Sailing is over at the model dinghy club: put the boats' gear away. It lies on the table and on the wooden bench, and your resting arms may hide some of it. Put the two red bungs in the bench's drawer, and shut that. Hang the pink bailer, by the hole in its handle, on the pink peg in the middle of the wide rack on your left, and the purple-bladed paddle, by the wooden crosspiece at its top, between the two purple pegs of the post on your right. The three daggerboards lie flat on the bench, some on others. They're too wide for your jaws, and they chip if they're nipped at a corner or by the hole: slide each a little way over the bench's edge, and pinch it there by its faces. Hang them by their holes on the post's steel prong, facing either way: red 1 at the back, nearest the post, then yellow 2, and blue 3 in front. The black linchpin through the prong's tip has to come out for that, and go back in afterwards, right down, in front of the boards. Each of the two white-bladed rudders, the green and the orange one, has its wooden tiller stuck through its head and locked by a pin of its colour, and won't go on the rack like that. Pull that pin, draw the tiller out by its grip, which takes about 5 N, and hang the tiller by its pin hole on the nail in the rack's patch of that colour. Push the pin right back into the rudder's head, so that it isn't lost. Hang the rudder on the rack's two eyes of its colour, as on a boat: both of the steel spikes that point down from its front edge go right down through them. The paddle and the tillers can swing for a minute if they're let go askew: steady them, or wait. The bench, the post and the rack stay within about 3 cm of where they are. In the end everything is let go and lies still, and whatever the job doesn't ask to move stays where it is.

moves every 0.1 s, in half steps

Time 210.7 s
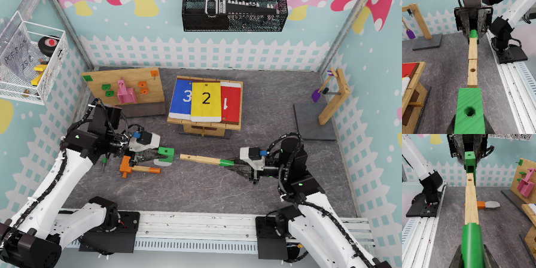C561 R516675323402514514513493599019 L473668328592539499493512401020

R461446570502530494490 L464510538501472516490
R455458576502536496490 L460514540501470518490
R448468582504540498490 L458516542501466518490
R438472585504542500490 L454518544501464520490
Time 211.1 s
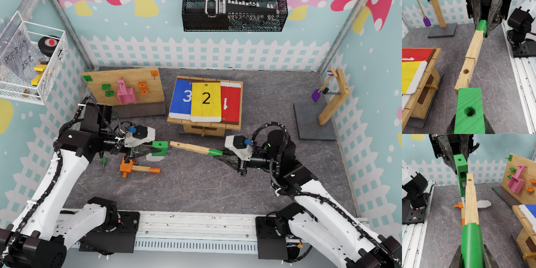C561 R508673330405520523522495597019 L468668333589544511506513401020

R436472589506544502490 L454518544501462518490
R434466591510546506490 L454518546499462518490
R434462591512546509490 L454518546499460516490
R451454576515538513490 L464516538499468514490
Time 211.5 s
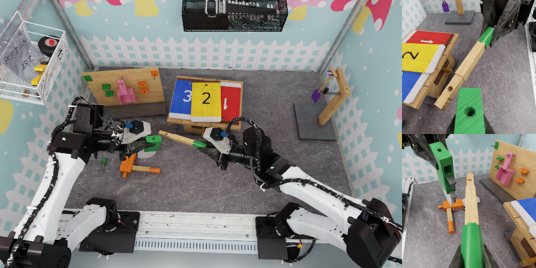C561 R497678339411527535536496593019 L462670339584549525521513403020

R451452576515538517490 L464516540501468512490
R443450575515538519490 L462518544501466512490
R427454577513538519490 L456520550501460512490
R445452565513534519490 L462520542500466510490
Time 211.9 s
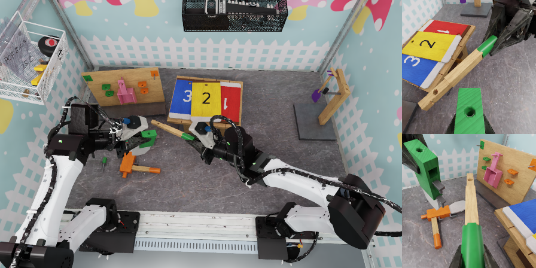C561 R487680347416527547547494588019 L458670343578551536533515407020

R447450568513536521490 L462522542500466510490
R443448569513536525490 L458520546502464510490
R427452575511538526490 L454520550502458510490
R445456561511532524490 L460518544502464508490
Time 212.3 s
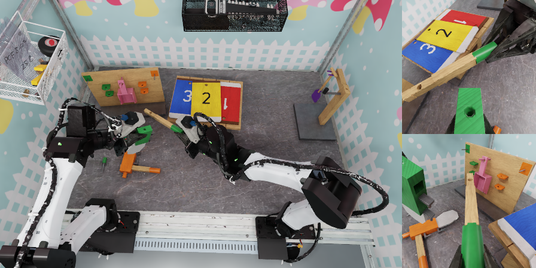C561 R478681355422524558558494581019 L454672347571553546545515412020

R449454560511534526490 L456518546504460506490
R445452563511534528490 L448518554504456506490
R441456561509532528490 L448516552504456506490
R452460548507528526490 L441514561506450506490
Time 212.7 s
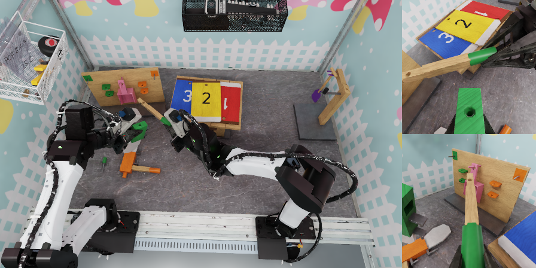C561 R469682362428520567567495574019 L449674352562554556558516420020

R468460540507524524490 L435514567508444504490
R479456527507520522490 L427514573510436502490
R487458521507514520490 L423510578514432499490
R493462512507510518490 L422506580516430499490
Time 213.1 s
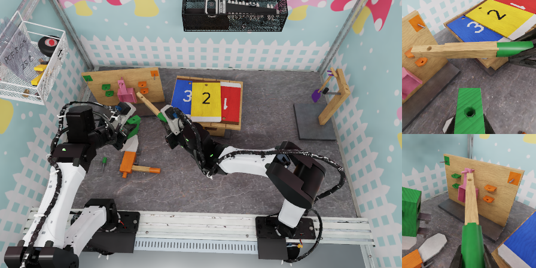C561 R467681366432517571572497569018 L442678360547554570576516437020

R492464510507508516490 L420500580520430497490
R490466508507508514490 L419496578522430495490
R490468508507506514490 L419496578522430493490
R490468508507506514490 L419496578524430491490
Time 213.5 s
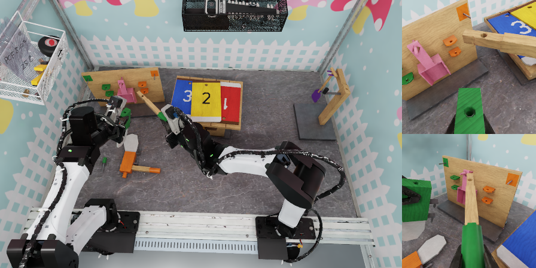C561 R467680366433516572573497569019 L433681369526550582591517461020

R490468506507506514490 L419492576526432491490
R490470506505506514490 L421488572530432489490
R490470506505506514490 L421484570532432489490
R490470506505506514490 L421482568534432488490
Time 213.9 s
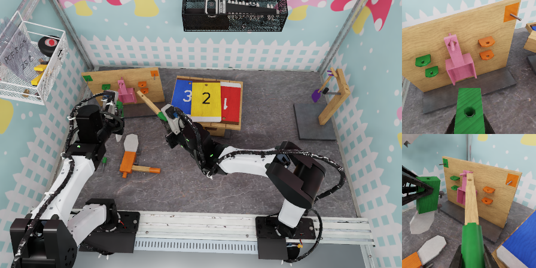C561 R467680366433516572573497569019 L425684378506545589598514487020

R490470506505506512490 L421480566535432486490
R490470506505506512490 L423476566537434486490
R490470506505506512490 L427472561539436486490
R490470506507506512490 L442468545536448488490
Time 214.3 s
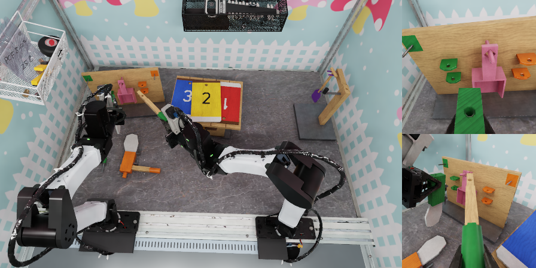C561 R467680366433516572573497568019 L417687388485538591599509512020

R490470506505506512490 L450462540534458490490
R490474504505504512490 L458456536530464493490
R492478504504504510490 L462460538528468495490
R492480504504504510490 L465458532524472497490
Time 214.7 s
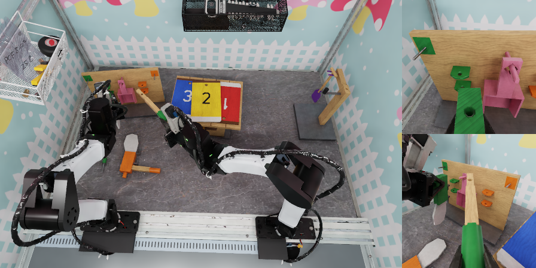C561 R466679366433515573574497568019 L414687393476534591597505524020

R494480504504502510490 L469456527524478499490
R494480504504502510490 L473456525522482499490
R494482504504502510490 L473460525520484499490
R494482504504502508490 L475464525516484499490
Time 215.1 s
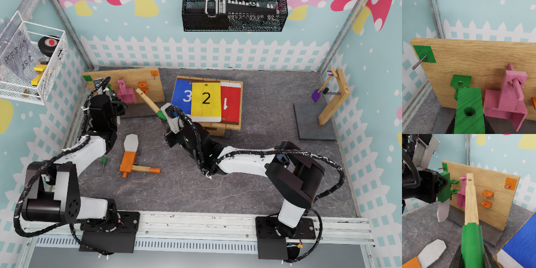C561 R466679366433514573574498568019 L413686397475531592597503526020

R494484504502502508490 L475466519516484499490
R494484504502502508490 L473468517516484499490
R494484502502502508490 L471470515514484499490
R494484502502502508490 L473472513514484499490
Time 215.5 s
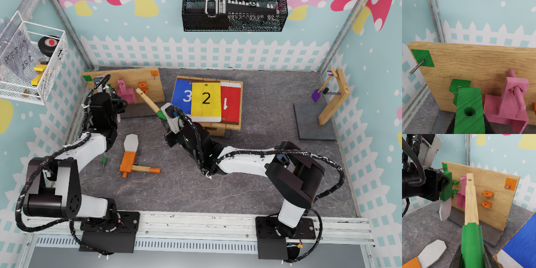C561 R466678366433514573574498568019 L413686399474531592596503526020

R494484504502502508490 L474470511514486499490
R494484504502502508490 L476472507514486501490
R494484504502502508490 L476472505514486501490
R494484504502502508490 L476472505514486501490
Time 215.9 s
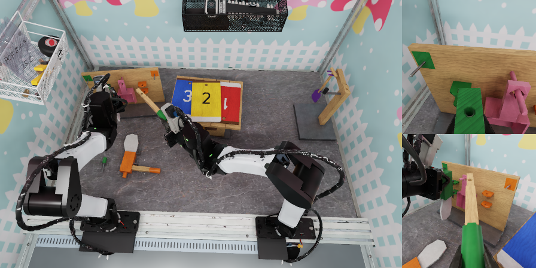C561 R466678366433514573574498568019 L413685399474530592596503527020

R494484502502502508490 L476472505512486501490
R494486502502502506490 L476474505512486501490
R496488502502502506490 L476474505512486501490
R496490502 L476474505512486501490
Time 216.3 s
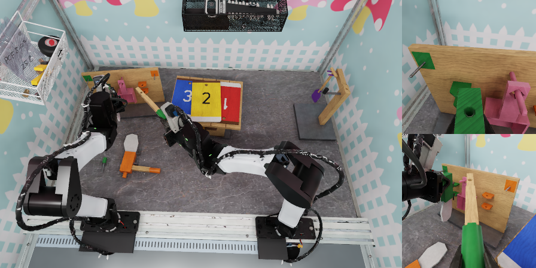C561 R466678367433513573574499567019 L413685399474530592596502527020

R496492502 L476474505512486501490
R498492500 L476474505512486501490
R498492500 L478476505512488499490
R498492500 L484480503510490500490
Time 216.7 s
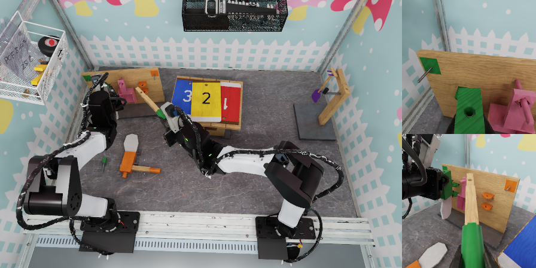C561 R466678367433512573574499567019 L411683400470527592595502530020

R498492500 L490488500506494500490
R498492500 L496494500
R498492500 L496496500
R498492500
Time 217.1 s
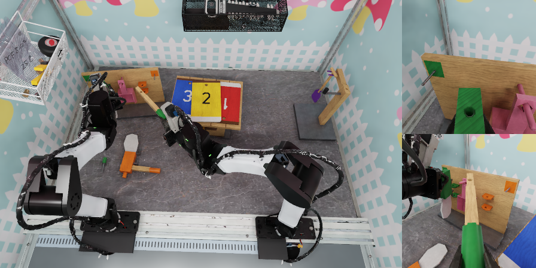C561 R466677367433512574574499567019 L410682400469526592595502531020

R498494500
R498496502
hold
hold
hold
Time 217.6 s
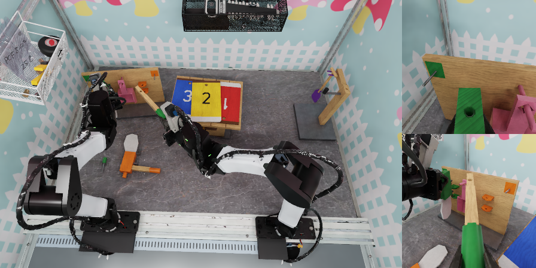C561 R465677367434511574574500567019 L410682400469525592595501532020

hold
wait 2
L500502502
L498500504
L496500508500498498490
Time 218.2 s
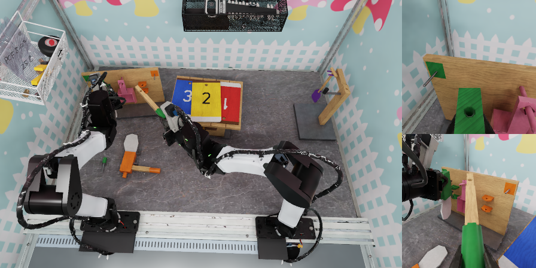C561 R465677367434511574574500567019 L410682400468525591595501533020

L492498510
L493500514498498498490
L493502514
L496504510
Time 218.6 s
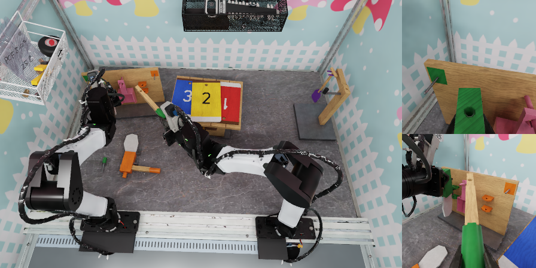C561 R465677367434511574574500567019 L408681403467525591594500534020

L498506508
L498506508
L500506508
L502508506
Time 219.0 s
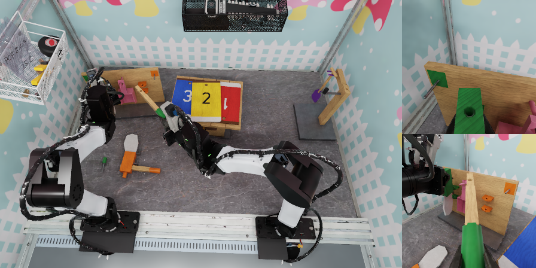C561 R465677367434511574574500567019 L407681404466525591594500535020

L504508502
L504506502
L504506502
L506506502
L506506502
L506504500
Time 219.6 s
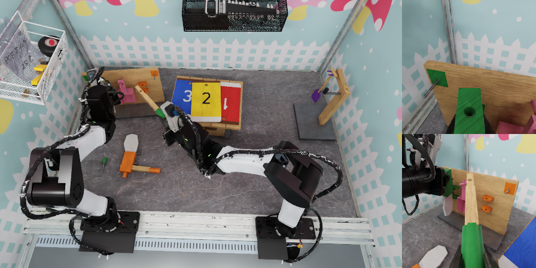C561 R465677367434511574574500567019 L407682404466525591594501535020

L506502500
L506502500
L506502500
L506502500
L506502500
L506502500
L504502500
L504502500
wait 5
L502504500
L502504500
L504506500
L504506500
L504506500
L504506500
L504506500
L502506500
L502506500
L502506500
L502506500
L502506500
L502506500
L502506500
L500506500
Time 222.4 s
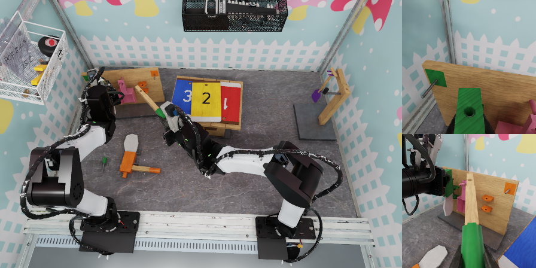C561 R465677367434511574574500567019 L407682404467526591594500534020

L500506500
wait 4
L502502498
L502504500
L504504500
L504504500
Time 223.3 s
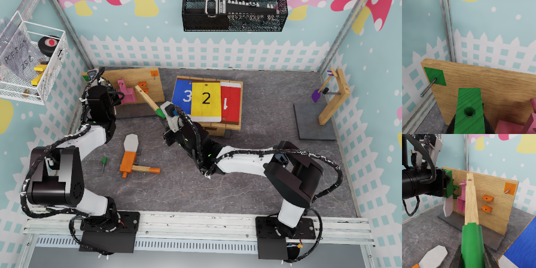C561 R465677367434511574574500567019 L407683405467526591594501534020

L504502500
hold
hold
hold
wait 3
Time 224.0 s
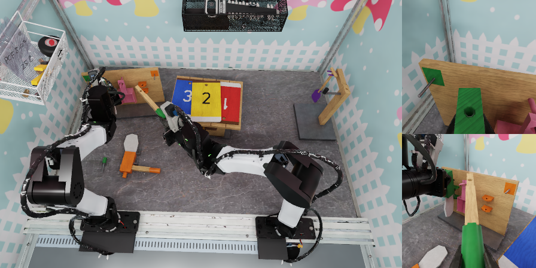C561 R465677367434511574574500567019 L408683405467526591594500534020

hold
hold
L498502498
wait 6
L500504498498500500509
L500504498
L500508498
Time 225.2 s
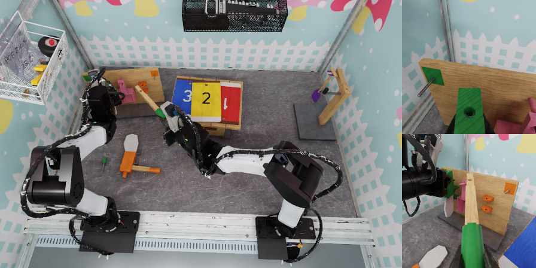C561 R465677367434511574574500567019 L408683405467526591594501534020

L500510498
L500514498
L500516498
L500518500
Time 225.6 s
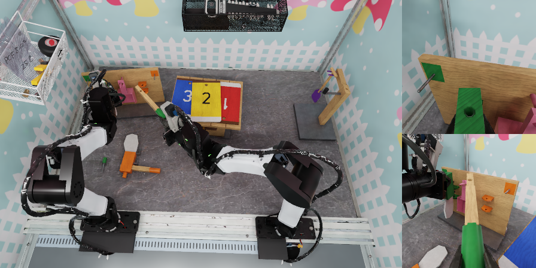C561 R465677367434511574574500567019 L408685404467526591594501534020

L500522500
L500518500
L500514500
L500514502
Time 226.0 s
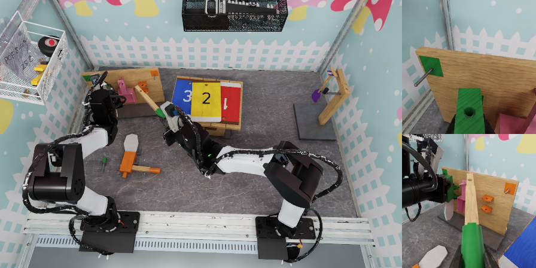C561 R465677367434511574574500567019 L408687404467526591594501534020

L500514502
L500512502
hold
hold
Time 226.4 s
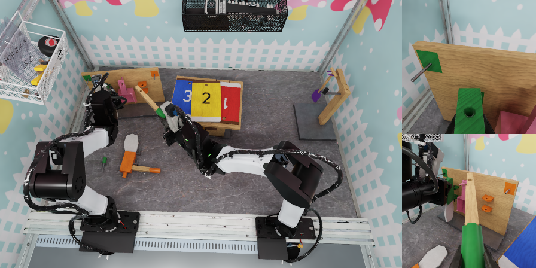C561 R465677367434511574574500567019 L408689404467527590594501534020

hold
hold
L500500500500500500522
L500500500500500500522
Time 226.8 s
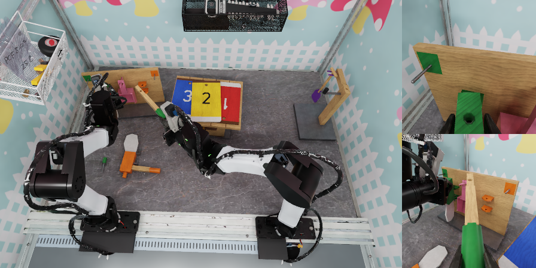C561 R465677367434511574574500567019 L408688404467526591594500534035

L500502500498500500513
L500506498
L500508498
L500508498
R496500504506500500490 L502506490
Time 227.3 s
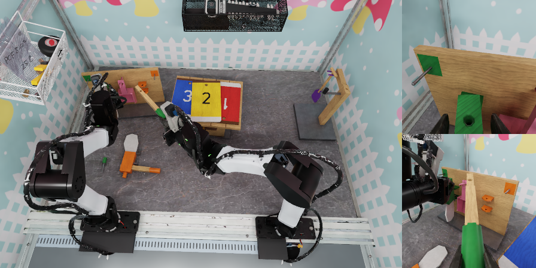C561 R465677367434511574574500567019 L408688405467525591594500534041

R490500510510502500490 L505504484
R477498523520502497490 L510496465
R467494534530504497490 L518486449
R456486544540504498490 L519458443492502492500
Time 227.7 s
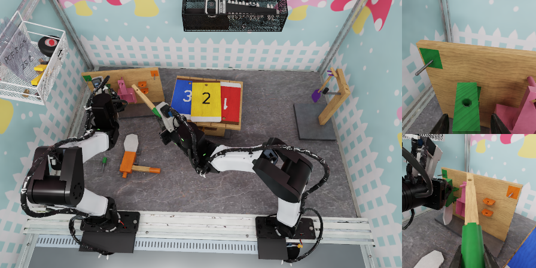C561 R461679370434506575574494566019 L410687400468525591594500533041

R454480550548506500490 L518442445485504487500
R458476552550506500490 L514434457477506477500
R464470550550506500490 L517430469471510471500
R476468539542506500490 L517450475467510471500
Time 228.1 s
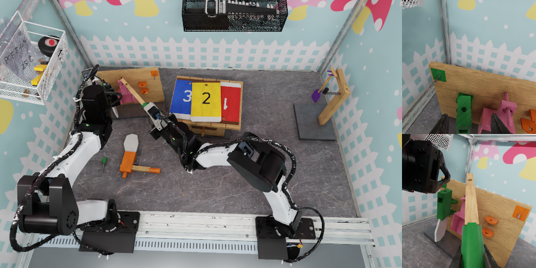C561 R452680377434492575575479563018 L412670396473529592595492531041

R480468537540506500490 L519464469459510470500
R482474535536506500490 L514470463454510466500
R483482531532504499490 L512474463459508470500
R489492525524504497490 L512466461458506466500
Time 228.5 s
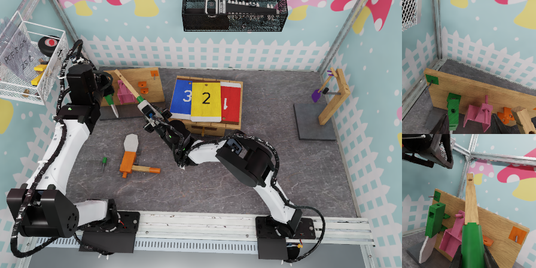C561 R447677382437480575577470557018 L414658395481542589594482528041

R493494520520502495490 L516474459454506464500
R495492514516500497490 L514486463457506468500
R498494510512500497490 L526494461456504464500
R502500508506500498490 L538508458450502460500
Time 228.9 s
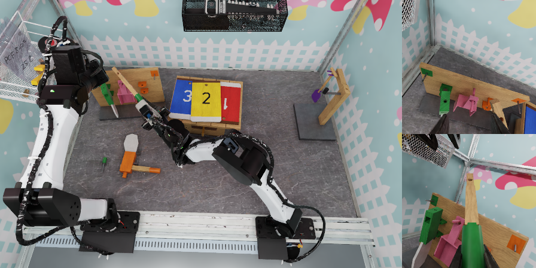C561 R446676383437475574577467555019 L417649393491555583591471530041

R504502508 L560528463448500456495
R502504508 L574544465448498456495
R502504508 L566556461454498466500
R502504508 L558554465461496472500
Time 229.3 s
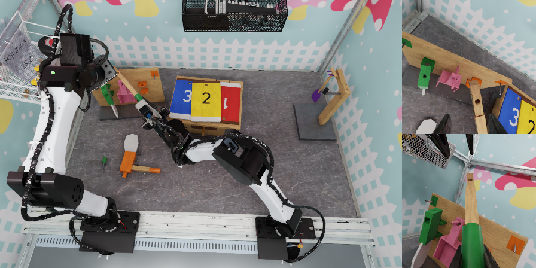C561 R446675383437475574577467554019 L426652392502570571585461536037

R502506508 L545542470467494477500
R504506508 L541528474473494481500
R504506506 L535522478477496485500
R502506504 L527520479479496487500
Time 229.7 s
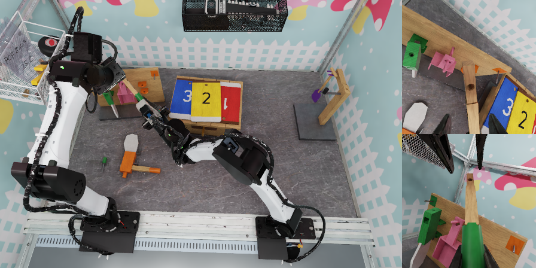C561 R446675384437475574577466554019 L432656391507577564581458542037

R502506504 L521516479481498489500
R502506504 L519514481484498491500
R502506504 L519512481486498493500
R502506504 L521512481486498493500
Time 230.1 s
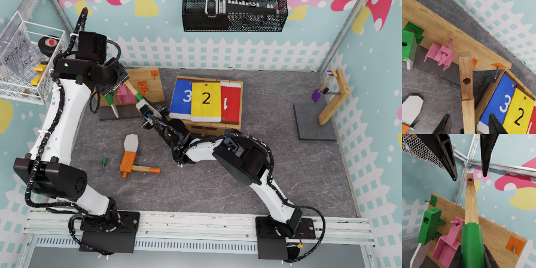C561 R446675384437475573577466554019 L435658391509579561578457545037

R502506504 L519512481484498493500
R500506502 L513510483486500495500
R500504500 L509508482488500497500
L505506480490500498500
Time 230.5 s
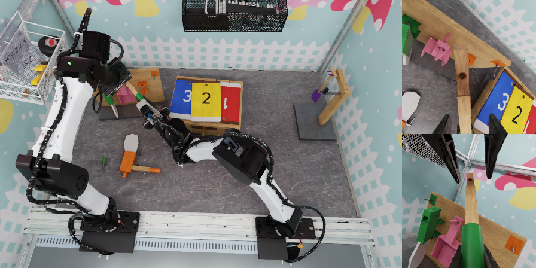C561 R447676384437475573577465554019 L437659391510580559577456547037

L503504480490502498500
L503504482492502498500
L501504482492502498500
L501504482492502498500
L501504482492500500500
L501504482492500500500
L499504482492500500500
L499504482492500500500
L499504482492502500500
L499504482492502500500
L499504482492502500500
L499504482492500500500
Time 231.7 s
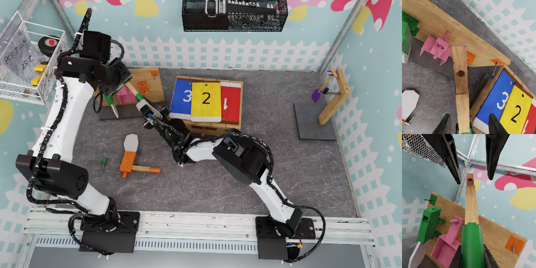C561 R447676384437475573577465554019 L437659391511581558577456547037

L499504482492500500500
L499502484494500500500
L499500486
L499500488
L499500488
L499500488
L499500488
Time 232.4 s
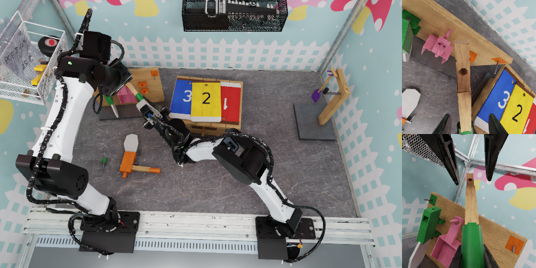C561 R447676384437475573577465554019 L437659390510581557577457547037

L499500488
L499498488
L502498492
L502498496
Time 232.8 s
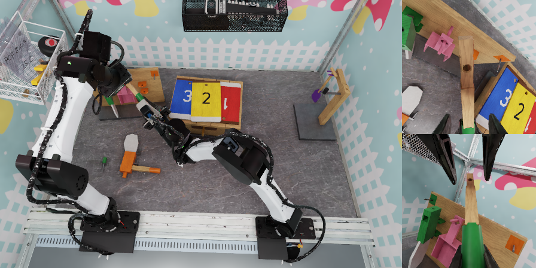C561 R447676384437475573576465554019 L437659389510582556577458548037

L502496496
L502496498
L502496498
L502500500
L502506502
L502516508498500500500
L505526512
L505526512
L505532516
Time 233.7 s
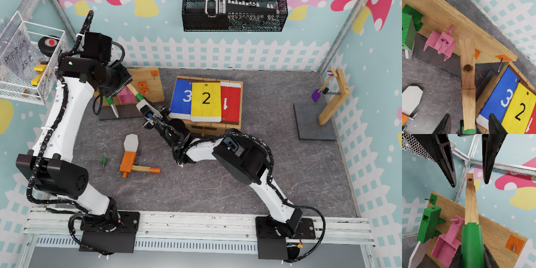C561 R447676384437475573576465554019 L437661389510583555577458548037

L505530518
L505530520498500500500
L505528518
L505528518
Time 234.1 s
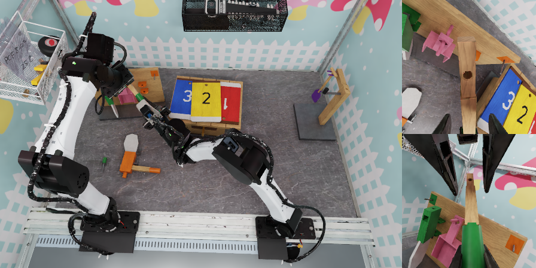C561 R447676384437475573576465554019 L437663391510583555577459549037

L505528516
L505526514
L505524514
L503522512
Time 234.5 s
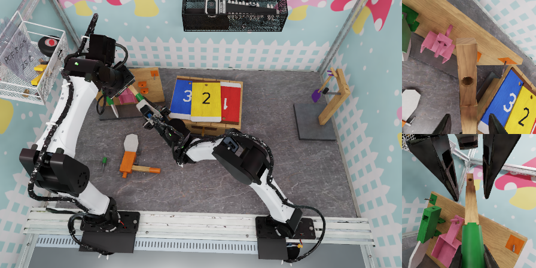C561 R447676384437475573576465554019 L438665392510583555577459549037

L502520510
L502518508
L502516508
L502516506
L502516506
L502516506
L502516506
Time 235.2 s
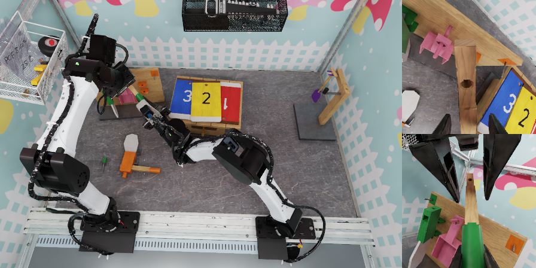C561 R447676384437475573576465554019 L438665393510583555577459548037

L502516506
L502514506
L502508504
hold
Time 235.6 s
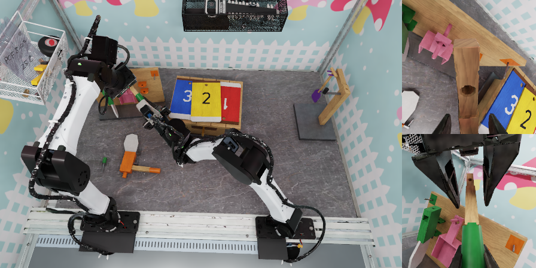C561 R447676384437475573576465554019 L438667393510583554577459549037

hold
hold
L498500500500500500463
L498500500500500500463
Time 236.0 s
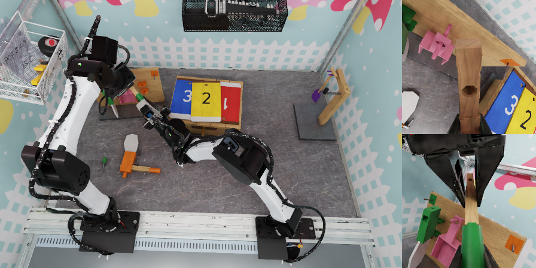C561 R447676384437475573577465554018 L438667393510583554577459549015

L500500500500500500484
L500500500500500500486
L500500500500500500486
L500500500500502500486
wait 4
R498500500500498502520
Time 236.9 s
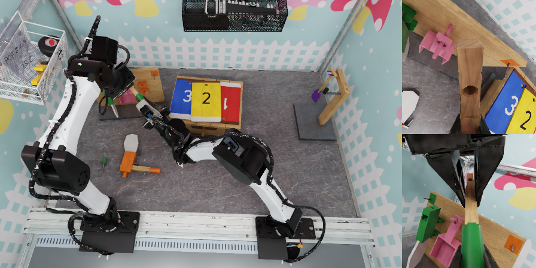C561 R447676384437475573577464554019 L438667393510584554577459550014

R498500500500498502520
R498500500500498500517
hold
hold
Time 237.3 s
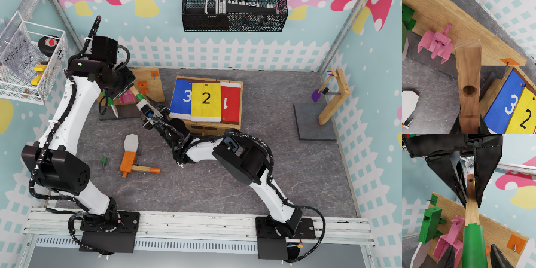C561 R447676384436475573576467555037 L438667393511584554577459549014

hold
R504502496
R510504492504502496500
R521510479504504496500
R531504467504504498500
